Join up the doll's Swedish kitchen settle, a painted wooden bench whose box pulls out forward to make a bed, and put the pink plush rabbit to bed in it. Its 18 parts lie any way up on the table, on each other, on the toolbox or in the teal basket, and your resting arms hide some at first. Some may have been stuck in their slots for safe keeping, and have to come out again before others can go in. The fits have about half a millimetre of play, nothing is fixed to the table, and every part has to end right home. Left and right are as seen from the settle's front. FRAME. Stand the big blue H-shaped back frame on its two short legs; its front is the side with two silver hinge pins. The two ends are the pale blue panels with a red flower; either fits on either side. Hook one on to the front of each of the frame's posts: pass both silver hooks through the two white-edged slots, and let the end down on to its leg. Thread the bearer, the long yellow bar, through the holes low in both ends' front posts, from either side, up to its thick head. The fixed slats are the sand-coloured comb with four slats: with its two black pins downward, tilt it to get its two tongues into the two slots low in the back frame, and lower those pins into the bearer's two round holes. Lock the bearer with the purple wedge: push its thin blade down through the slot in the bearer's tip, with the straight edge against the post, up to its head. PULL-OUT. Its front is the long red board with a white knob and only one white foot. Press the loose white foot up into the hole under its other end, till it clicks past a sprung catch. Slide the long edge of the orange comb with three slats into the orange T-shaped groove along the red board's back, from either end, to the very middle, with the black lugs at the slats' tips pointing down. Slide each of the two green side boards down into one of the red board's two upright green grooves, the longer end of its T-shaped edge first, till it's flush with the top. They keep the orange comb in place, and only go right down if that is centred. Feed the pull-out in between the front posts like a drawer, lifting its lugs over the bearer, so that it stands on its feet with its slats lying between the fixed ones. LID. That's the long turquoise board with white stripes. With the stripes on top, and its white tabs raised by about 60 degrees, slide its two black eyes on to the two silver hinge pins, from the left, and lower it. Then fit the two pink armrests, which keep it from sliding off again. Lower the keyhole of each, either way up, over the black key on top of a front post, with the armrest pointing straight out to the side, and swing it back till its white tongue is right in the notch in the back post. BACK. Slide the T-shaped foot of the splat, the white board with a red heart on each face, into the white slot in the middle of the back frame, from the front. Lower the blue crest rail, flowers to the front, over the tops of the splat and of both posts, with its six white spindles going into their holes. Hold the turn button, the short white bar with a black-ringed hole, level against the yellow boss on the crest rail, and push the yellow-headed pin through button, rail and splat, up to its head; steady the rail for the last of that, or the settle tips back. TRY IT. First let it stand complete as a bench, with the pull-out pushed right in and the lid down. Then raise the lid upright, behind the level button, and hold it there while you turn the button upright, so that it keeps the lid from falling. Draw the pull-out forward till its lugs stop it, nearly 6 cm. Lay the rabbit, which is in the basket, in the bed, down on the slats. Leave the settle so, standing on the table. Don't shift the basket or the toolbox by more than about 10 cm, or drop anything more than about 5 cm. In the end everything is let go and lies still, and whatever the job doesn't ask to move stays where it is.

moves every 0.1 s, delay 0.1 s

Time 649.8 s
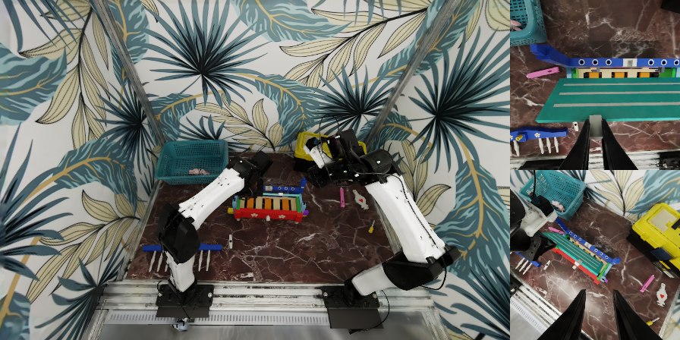C550 R553637363474583550587498550040 L499677367504595531600497496016

R507530533490525502500
R506522525493519501500
R506523524494517500500
R506526524493517500500
R506525523494516499500
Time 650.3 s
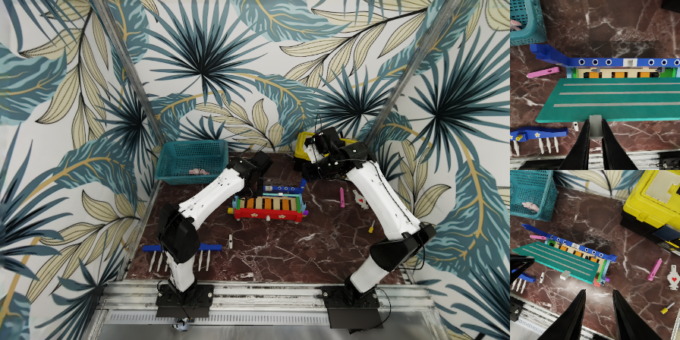C550 R554649373485590542596504527040 L499677367504595531600497496016

R506531523493516498500
R506533521492516497500
R507532521493515497500
R506523517496512498500
R506520513497510498500
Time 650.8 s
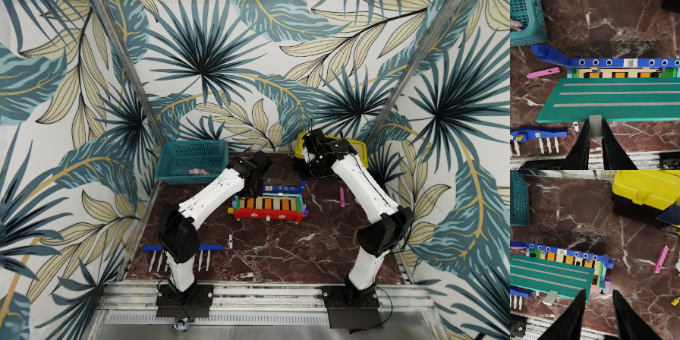C550 R555662380494595532599503510040 L499677367504595531600497496016

R505517512498509498500
R505519512497508497500
R505520512497507497500
R505517511498506498500
R505512509499506498500
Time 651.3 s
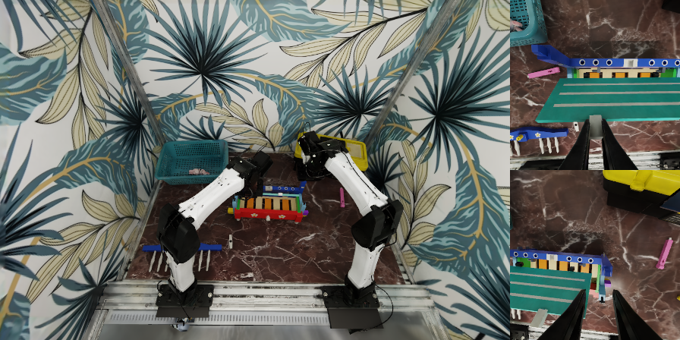C550 R556669382498596527600502502040 L498677367504595531600497496016

R505511509499505498500
R504512509499505498500
R505512509499505498500
R505511509499504497500
R504508508500503498500
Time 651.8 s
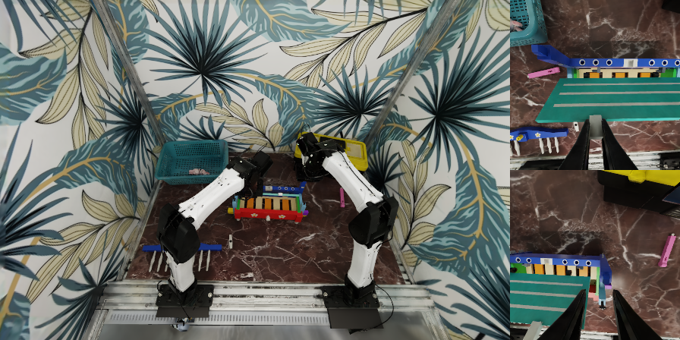C550 R556672384500597524600501498040 L498677367504595531600497496016

R504506507500503498500
R504504505501502498500
R504503505501502498500
R504504505
R504504505
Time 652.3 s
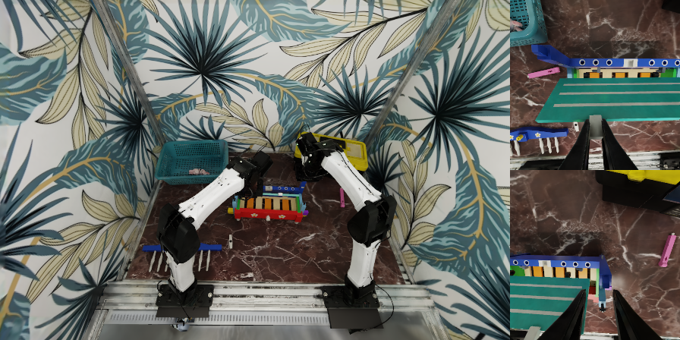C550 R557673384501597523600500496040 L498677367504595531600497496016

R503504504
R502503504
R501502502
hold
hold
